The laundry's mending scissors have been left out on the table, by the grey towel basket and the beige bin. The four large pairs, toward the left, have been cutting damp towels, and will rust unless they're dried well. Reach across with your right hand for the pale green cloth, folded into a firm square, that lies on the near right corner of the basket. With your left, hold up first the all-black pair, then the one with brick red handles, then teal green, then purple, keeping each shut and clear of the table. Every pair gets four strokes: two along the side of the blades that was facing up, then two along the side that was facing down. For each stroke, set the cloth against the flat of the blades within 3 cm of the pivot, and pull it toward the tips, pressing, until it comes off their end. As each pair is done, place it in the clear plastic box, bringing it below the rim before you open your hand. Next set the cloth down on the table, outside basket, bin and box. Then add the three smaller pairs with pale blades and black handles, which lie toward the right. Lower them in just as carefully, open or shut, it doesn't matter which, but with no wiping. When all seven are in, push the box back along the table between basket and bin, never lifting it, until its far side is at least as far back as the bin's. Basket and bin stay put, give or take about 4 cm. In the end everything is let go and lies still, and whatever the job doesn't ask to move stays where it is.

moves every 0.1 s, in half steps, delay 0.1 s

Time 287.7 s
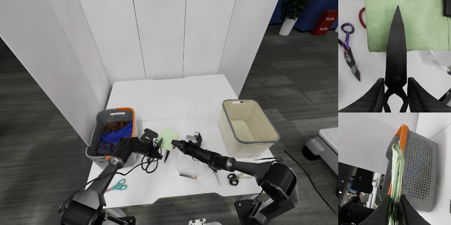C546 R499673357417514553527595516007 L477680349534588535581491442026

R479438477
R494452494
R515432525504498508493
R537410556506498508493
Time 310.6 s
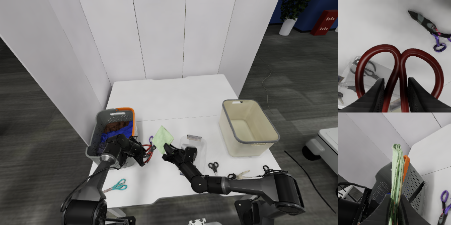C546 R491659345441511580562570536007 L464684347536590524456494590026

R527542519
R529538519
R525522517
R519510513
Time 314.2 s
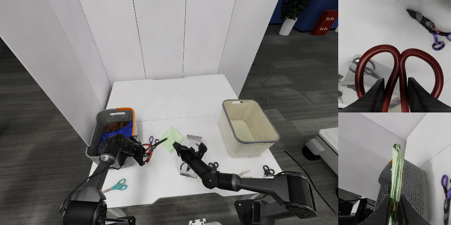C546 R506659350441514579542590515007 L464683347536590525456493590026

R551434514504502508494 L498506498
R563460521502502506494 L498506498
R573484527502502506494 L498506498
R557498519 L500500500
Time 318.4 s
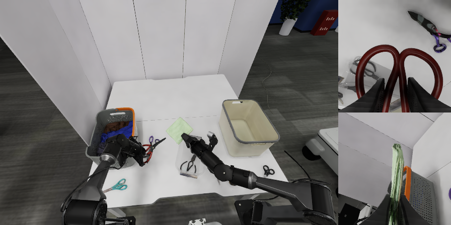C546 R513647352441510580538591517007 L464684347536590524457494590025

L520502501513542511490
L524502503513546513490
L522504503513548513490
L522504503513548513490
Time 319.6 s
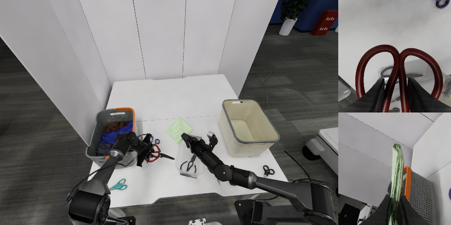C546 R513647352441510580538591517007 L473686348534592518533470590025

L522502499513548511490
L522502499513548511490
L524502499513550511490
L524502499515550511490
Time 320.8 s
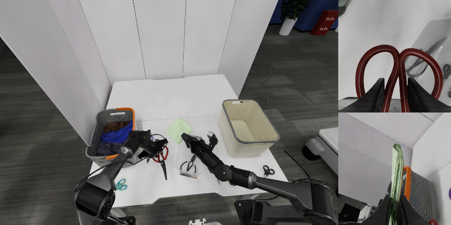C546 R513647352441510580538591517007 L483686348530594516589466530025

R525498519502508496494 L522500499513544511490
R548496538506516492494 L518500499510538510490
R564494551508522490494 L516500499508534508490
R548496538506516492494 L512500499506524506490
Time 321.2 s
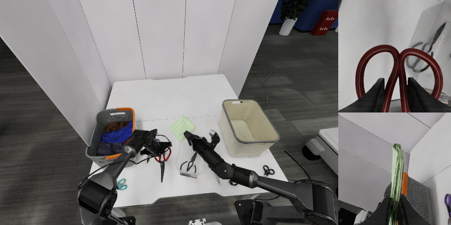C546 R519646357447510584542589516007 L486687349529594516595470508025

R550496540506516492494 L512500499506524506490
R558496543506520490494 L514500499506526508490
R568494551507524488494 L516500499508530508490
R550494536506516490494 L514500499506524506490
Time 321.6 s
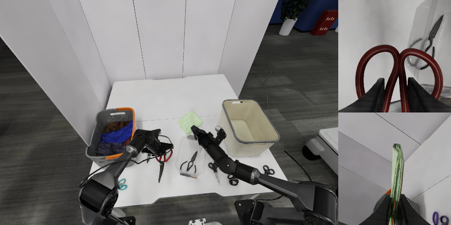C546 R529646365457510590549586514007 L487687349528595516596473494025

R552492538506518490494 L514500499506524506490
R558490543505520488494 L514500501506526506490
R568488551505524486494 L516500501508530508490
R550494538504518490494 L512500499506522506490
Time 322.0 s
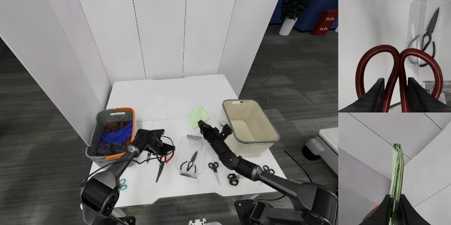C546 R539644372468509594556582511007 L489687349527595516595476480025

R525500521502508494494 L516500499506528508490
R506506508 L520500499510536508490
R500508504 L522500499512546509490
R496508502 L524500499513548511490
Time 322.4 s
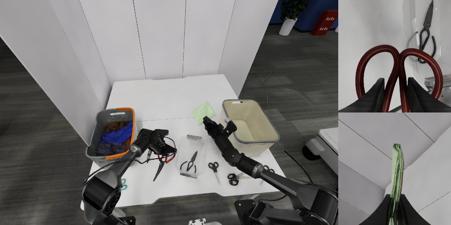C546 R542643374472509596557581509007 L491687349526595516591481463025

R496508502 L524498503515548511490
R494508502 L524498501515548511490
R496508502 L524500499513548511490
R496506500 L524500499513548513490
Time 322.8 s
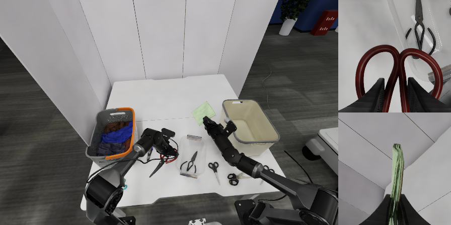C546 R542643375472509596558581510007 L495686350525595517579490439025

R498504500 L524500499513548513490
L524500499513548513490
L524500499513548511490
L524500499513548511490
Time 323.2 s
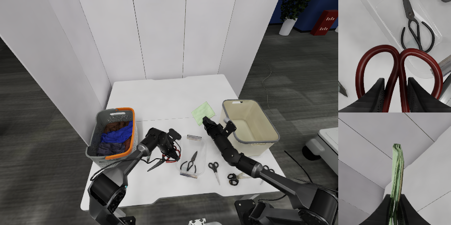C546 R542643375472509596558581509007 L499686350524596518560500420025

L524500499513550511490
L524500499513550513490
L524502499513548513490
L522502499513548513490
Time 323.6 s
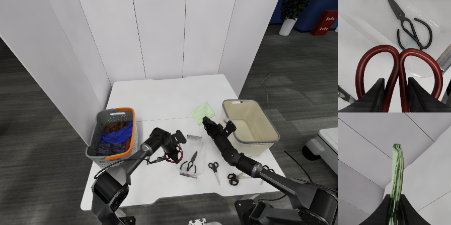C546 R542643375472509596558581509007 L502686350523596518537509407025

L522502499513548513490
L524500499513548513490
L524500499513548513490
L524502499513548513490
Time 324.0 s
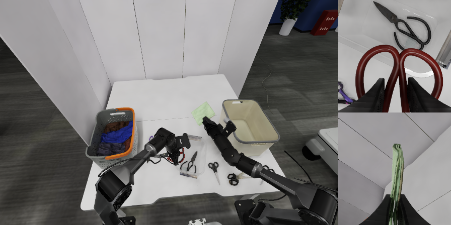C546 R542644375472509596558581509007 L506687350521596520510518402025

L524502497513548513490
L524502499513548513490
L524502499511548514490
L524502499511548516490
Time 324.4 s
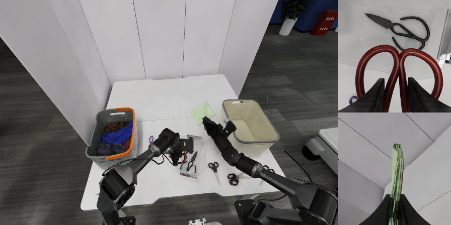C546 R542644375472509596558581509007 L510687350520596521483524405025

L524504497511548516490
L524504497511548516490
L522504497511546516490
L522504497511546516490
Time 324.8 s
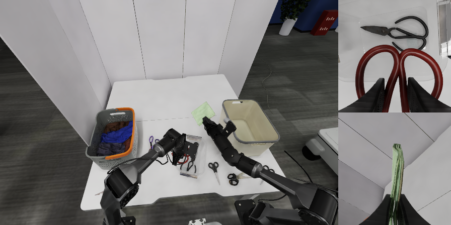C546 R542644375472509596558581509007 L514688350519596521457528414025

L522504497511548516490
L522504497511548516490
L524506497511548516490
L524506497511548518490
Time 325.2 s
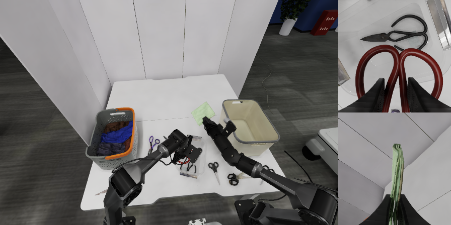C546 R542644375472509596558581509007 L518688350517596523434528430025

L524508499511548518490
L522508497511548518490
L520508497509544518490
L518508497507540516490
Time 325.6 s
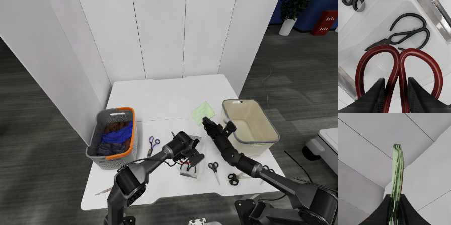C546 R542644375472509596558581509007 L522690350515596524416525451025

L514506497507532514490
L512508497505528512490
L512510497505528512490
L514512497505528514490
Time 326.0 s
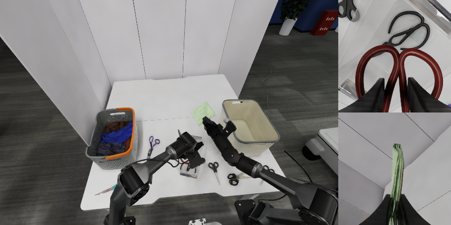C546 R542644375472509596558581509007 L524691349513596524408521467025

L512510497503524512490
L506506498502514508490
L502502498500508504490
hold
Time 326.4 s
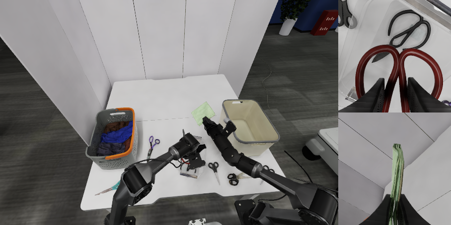C546 R542644375472509596558581509007 L525693350512596525405518476025

hold
hold
hold
hold
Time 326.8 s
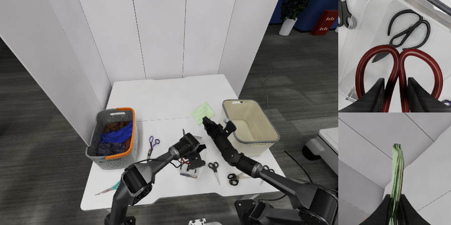C546 R542644375472509596558581509007 L525693349512596525404518477025

hold
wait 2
L504512500500510506490
L510526500502520510490
L508552498499518514490
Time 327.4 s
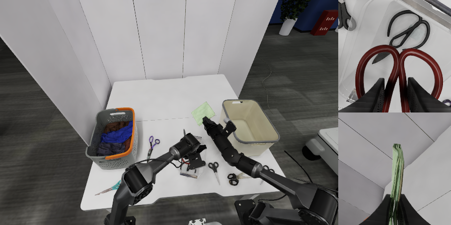C546 R542644375472509596558581509007 L526694349511596524403515482025

L502570498493512514490
L498582500491504512490
L496580500490502510490
L496572502492500508490
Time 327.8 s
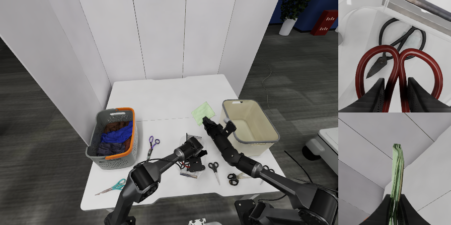C546 R542644375472509596558581509007 L526706348503598519401506486025

L496546502494500504490
L496538502496500502490
L496534502496498502490
L496536502496498502490
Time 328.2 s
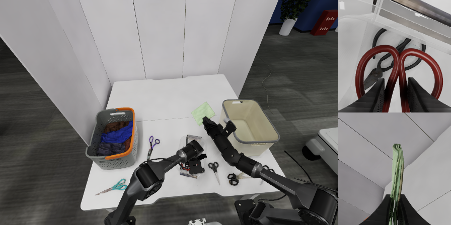C546 R542644375472509596558581509007 L526713348500599517401502487025

L496534502496498502490
L496528502496498502490
L496524502
L496522504496498502490
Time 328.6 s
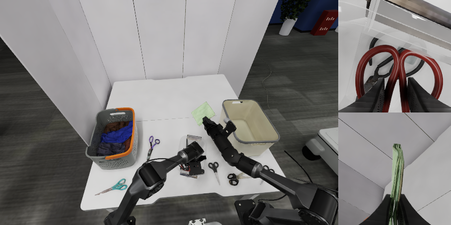C546 R542644375472509596558581509007 L526718348498599515401500487025

L498520504
L498518504
L498512504
L498506504
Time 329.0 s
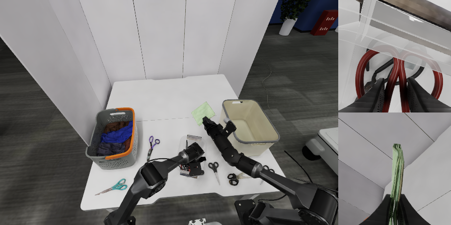C546 R542644375472509596558581509007 L526720348497599514401498488025

L498504504
L496504504
L496504504
L496504502
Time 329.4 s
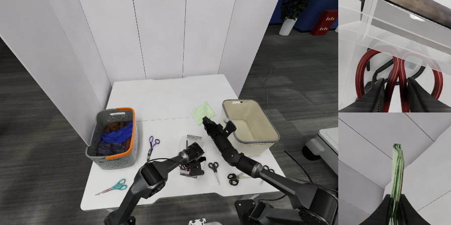C546 R542644375472509596558581509007 L526720348497599514401499487025

L498504502
L498504500
hold
hold
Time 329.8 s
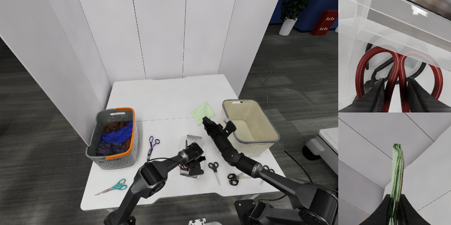C546 R542644375472509596558581509007 L525721348497599514401499487025

hold
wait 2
L502500500492492496490
L504500500486486493490
L506498500484484493490
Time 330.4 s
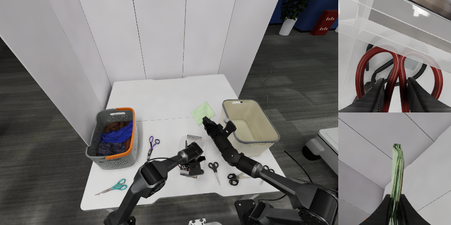C546 R542644375472509596558581509007 L526721348499599511401501483025

L504496498484484495490
L502496498488490497490
L500496498492494498490
L500498496496498500514
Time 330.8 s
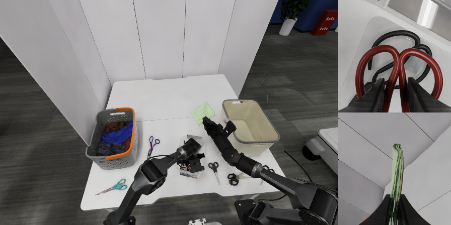C546 R542644375472509596558581509007 L526721349502600504403503476025

L500498496498498502514
L498494498498500502521
L498492498498500502511
L498472498510494494505
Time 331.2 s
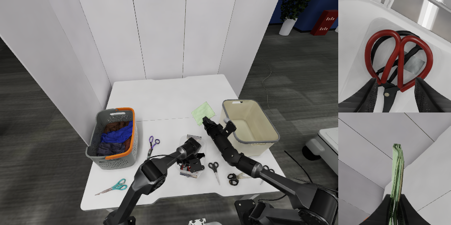C546 R542644375472509596558581509007 L526721349502600504403503476047

L500450498521490485500
L502432502531486479500
L508422508537486474500
L502420504537486474500
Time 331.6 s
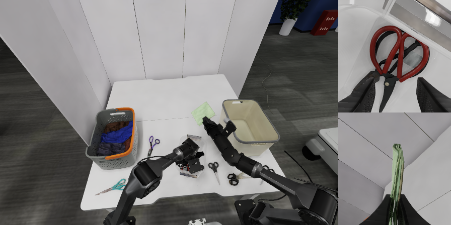C546 R542644375472509596558581509007 L526711349511598516406515471047

L494420502535486474500
L482416499535486474500
L474412497537486474500
L482440497517456469500
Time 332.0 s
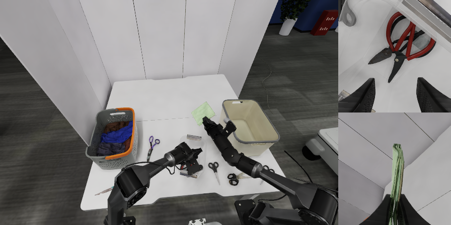C546 R542644375472509596558581509007 L522698348522591536412534468047

L496468500496428460500
L502490500478402451500
L504496498471388443500
L504496498467380439500
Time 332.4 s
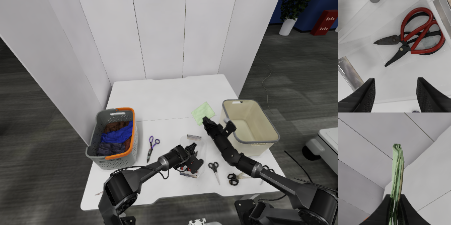C546 R542644375472509596558581509007 L521694349523588541447547430047

L506496498467376437500
L506494498467376435500
L506496498467374435500
L508494498465376435500
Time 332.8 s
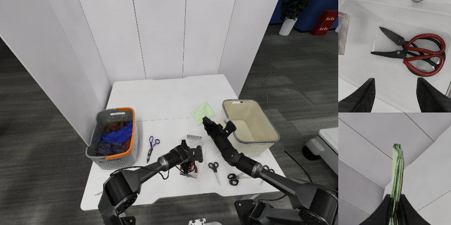C546 R542644375472509596558581509007 L520694349522588542522537410047

L508494498465376435500
L508494498467376435500
L506494500467374435500
L506494500467374435500
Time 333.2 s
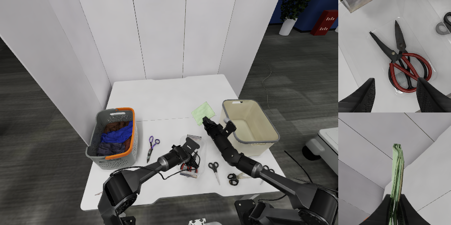C546 R542644375472509596558581509007 L520695348522588541585504447047

L508494500467376435500
L508492500469384439500
L506492500473394443500
L478488491478422461500
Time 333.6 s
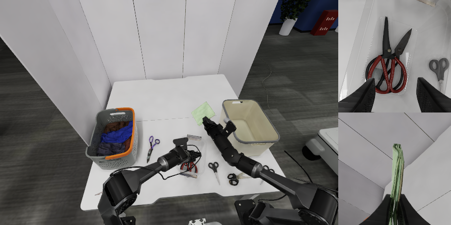C546 R542644375472509596558581509007 L520695348522589541594469515047

L449484484483448475500
L431480481485468487500
L419490480486472493500
L415502478484474497500
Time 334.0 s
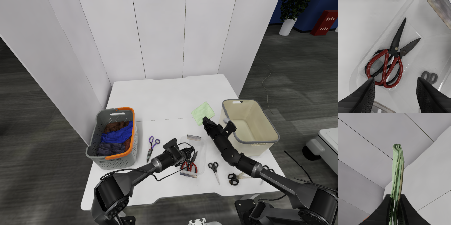C546 R542644375472509596558581509007 L511692345522590539583462540047

L413510476484474499500
L439508483488480499500
L441512483490480498500
L433516481488478501500
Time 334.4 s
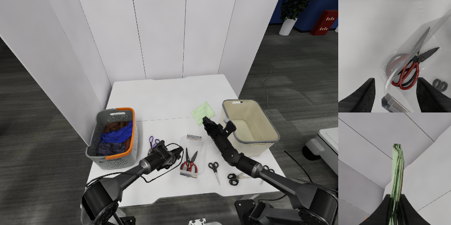C546 R542644375472509596558581509007 L499694342518592534577465553047

L421520478486476501500
L441514483488482501500
L441518481488482503500
L435522477488478503500
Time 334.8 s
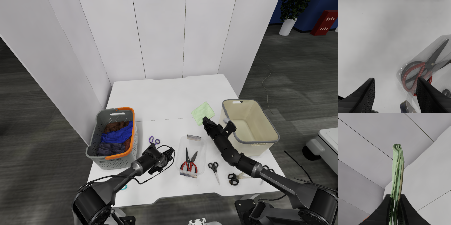C546 R542644375472509596558581509007 L488696339514594530570469564047

L423528471486474503500
L443520479490482502500
L445520476488480503500
L439524473488478503500
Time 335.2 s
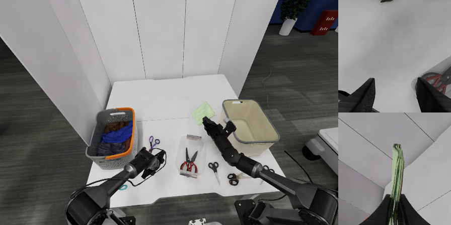C546 R542644375472509596558581509007 L477700336510596526563474573047

L424530465484472503500
L422534461484470503500
L422534461484470503500
L430532463484472503500
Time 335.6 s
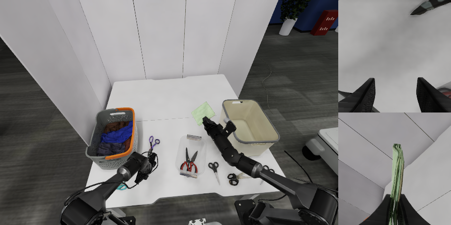C546 R542644375472509596558581509007 L465705331505598519550481584047

L430530461484470503500
L430532457484468501500
L440528461486472501500
L440530461484470501500
